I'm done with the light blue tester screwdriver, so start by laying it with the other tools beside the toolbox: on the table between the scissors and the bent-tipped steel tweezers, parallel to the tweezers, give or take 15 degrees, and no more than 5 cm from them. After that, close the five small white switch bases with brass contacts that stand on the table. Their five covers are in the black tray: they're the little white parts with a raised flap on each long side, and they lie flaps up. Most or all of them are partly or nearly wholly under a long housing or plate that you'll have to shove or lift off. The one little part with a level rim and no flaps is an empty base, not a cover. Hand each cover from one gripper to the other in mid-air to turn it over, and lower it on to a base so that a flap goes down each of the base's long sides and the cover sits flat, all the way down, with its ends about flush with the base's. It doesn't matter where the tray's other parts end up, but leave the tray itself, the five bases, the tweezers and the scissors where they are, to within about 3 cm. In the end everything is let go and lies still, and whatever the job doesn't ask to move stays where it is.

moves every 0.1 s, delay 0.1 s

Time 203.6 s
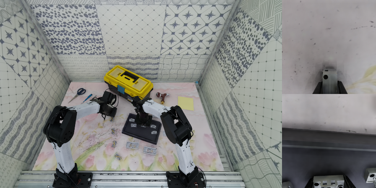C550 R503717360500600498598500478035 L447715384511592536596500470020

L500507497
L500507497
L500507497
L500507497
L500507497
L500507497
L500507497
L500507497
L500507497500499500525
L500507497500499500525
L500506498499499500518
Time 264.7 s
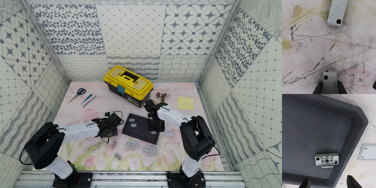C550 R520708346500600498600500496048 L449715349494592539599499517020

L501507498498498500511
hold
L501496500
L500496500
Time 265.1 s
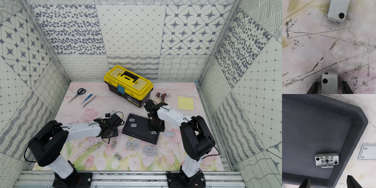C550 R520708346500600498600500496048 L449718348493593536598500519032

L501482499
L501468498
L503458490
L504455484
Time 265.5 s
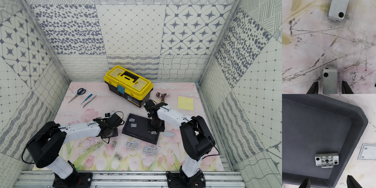C550 R520708346500600498600500496048 L450712347495593537598498519032

L500470483
L495485488499499503500
L492495496499498504500
L493496499500499503500
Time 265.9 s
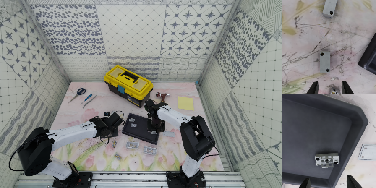C550 R520708346500600498600500496048 L451705343496593536598498518032

L495495501
L496495502
L497495503
L498494503
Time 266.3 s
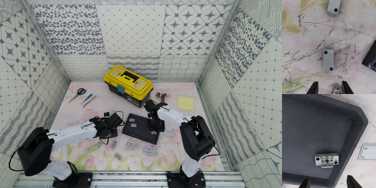C550 R520708346500600498600500496048 L451705342494593535598499518032

L499495503
L499497502
L500498501
hold
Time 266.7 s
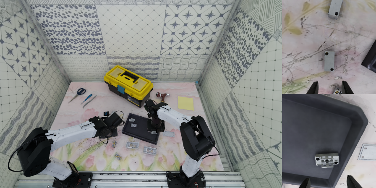C550 R520708346500600498600500496048 L450704343494593537598500519032

hold
R499499500500492499500
R499499500500483500500
R499498501500476500500
R498498501500472500500
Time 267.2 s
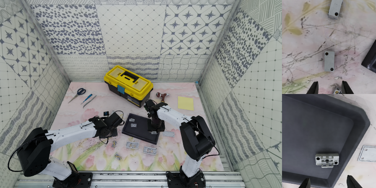C550 R520708346500600498600500503048 L450704343494593537598499519032

R498498501500471500500
R497497502500470500500
R497497502500469500500
R497496503501469500500
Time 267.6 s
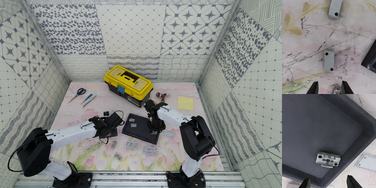C550 R520708346500600498596501529048 L450704343494593537598499519032

R496496503501469500500
R496495504501468500500
R495495504501468500500
R495495504501468500500
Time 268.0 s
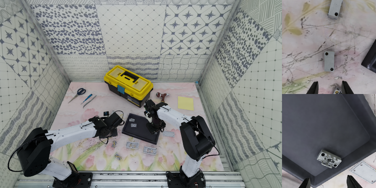C550 R520707346500600498582501557048 L450704343494593537598499518032

R495496504501468500500
R496496504500468500500
R495496504500468500500
R495496504500468499500
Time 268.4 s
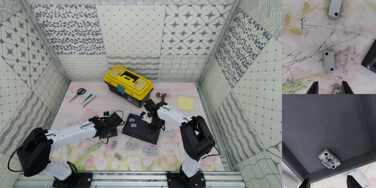C550 R520706347500600499563501578048 L450704343494593537598499518032

R496498503500468499500
R497499502500468499500
R497499501500468499500
R496499502499468499500
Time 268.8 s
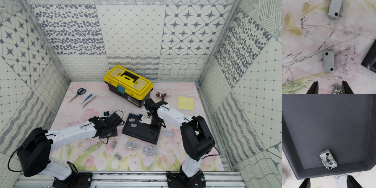C550 R520706347500600499542501591048 L450704343494593537598499518032

R496499502499468499500
R496498502500468499500
R496500501499476499500
R497501500499484499500
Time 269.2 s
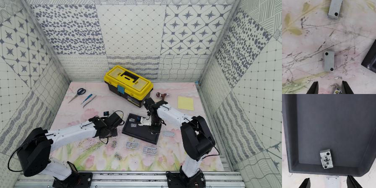C550 R519705348500600500512500599048 L450704343494593537598499518032

R497501500499491499500
R497501500499494499500
R497501500499496499500
R497501500499497499500
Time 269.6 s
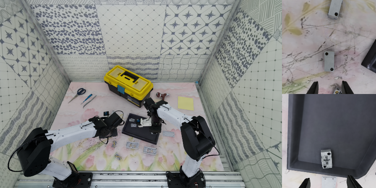C550 R519705348500600500506500600048 L450704343494593537598499518032

R497502500
R499502500
R500502500
hold
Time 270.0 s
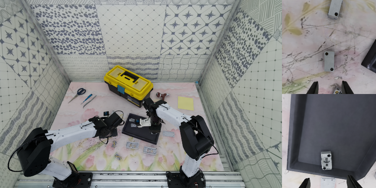C550 R519705348500600499504501600048 L450704343494593537598499518032

hold
hold
hold
R502510501500501500481
R503517501500501500481
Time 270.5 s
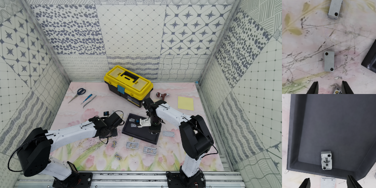C550 R519705348501600499504501600039 L450704343494593537598499518032

R504522501500501500490
R506524500
R506521501
R504516502
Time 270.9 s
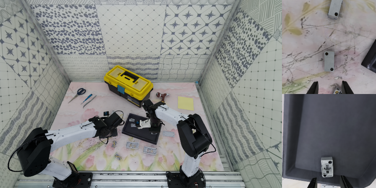C550 R519710348501600498504502600030 L450704343494593537598499518032

R504513501
R505513500
R506513499
R506514498
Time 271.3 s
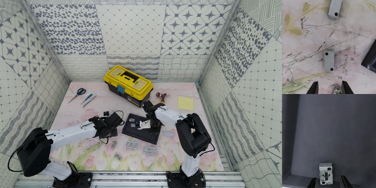C550 R519713348500600499503501600030 L450704343494593537598499518032

R507514498
R507513498
R506510498
R506507499
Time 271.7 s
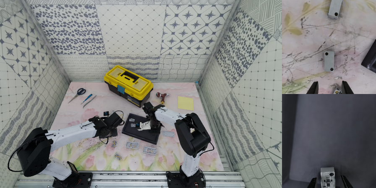C550 R519715348500600499503501600030 L450704343494593537598499518032

R506506499
R506506498
R506506498
R505505498
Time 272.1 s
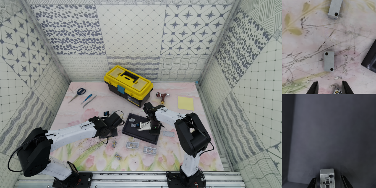C550 R520716348501600499504501600030 L450704343494593537598499518032

R503502500
hold
hold
hold
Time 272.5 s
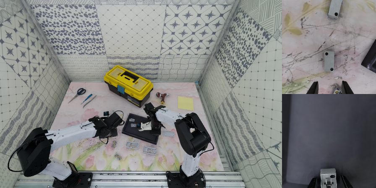C550 R520717348501600499504501600030 L450704343494593537598499518032

R500500499500500499481
R500500499500500499482
R500500499500500500491
R500500499500500500492
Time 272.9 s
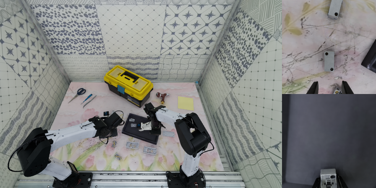C550 R520717348501600499504501600020 L450704343494593537598499518032

R499500499500500500492
R499499500500500500492
R498488500
R498476500
R489476501
R481478504
R477483503502499501490
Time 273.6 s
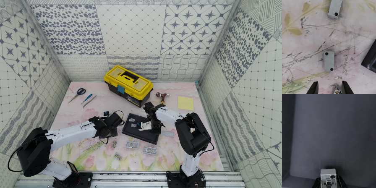C550 R520714348502600498504502600020 L450704343494593537598499518032

R483494501
R491503500
R496508500
R496508501
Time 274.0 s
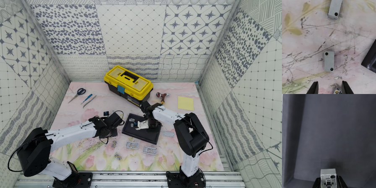C550 R516713348502600499503501600020 L450704343494593537598499518032

R496507502
R496509500
R497510500
R497510499
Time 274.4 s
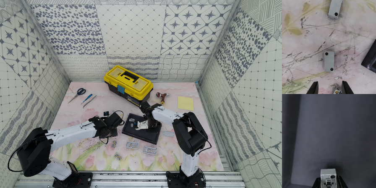C550 R515714348501600499503501600020 L450704343494593537598499518032

R497507500
R497504500
R497503500
R497502499
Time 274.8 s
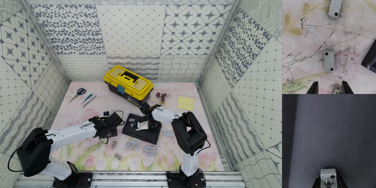C550 R515716349501600499503501600020 L450704343494593537598499518032

R497502499
R498502499
R498502499
R499501499
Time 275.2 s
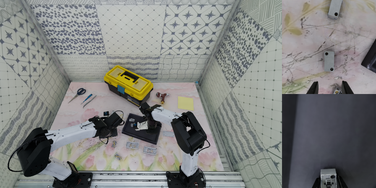C550 R515716349501600499503501600020 L450704343494593537598499518032

hold
hold
R500500500499500500514
R500500500499500500511
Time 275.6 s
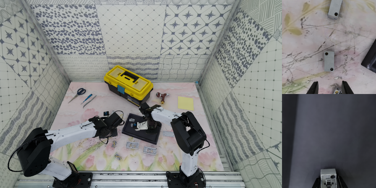C550 R515717348501600499503501600022 L450704343494593537598499518032

R500500500500500500507
hold
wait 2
R499481500500504501500
R499464500500507501500
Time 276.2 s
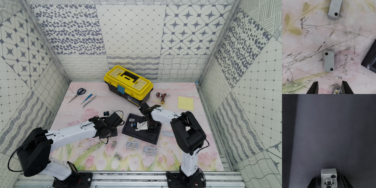C550 R515717348502600499504501600030 L450704343494593537598499518032

R499465501500515501500
R498470502502520502500
R500482499501525501500
R501489498500527501500
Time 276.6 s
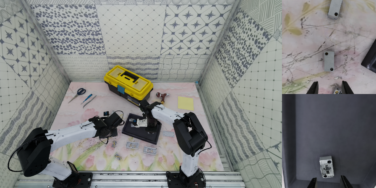C550 R515711348502600498520502598030 L450704343494593537598499518032

R499490500501528501500
R498490501502528502500
R498490502502529502500
R498490502502529502500
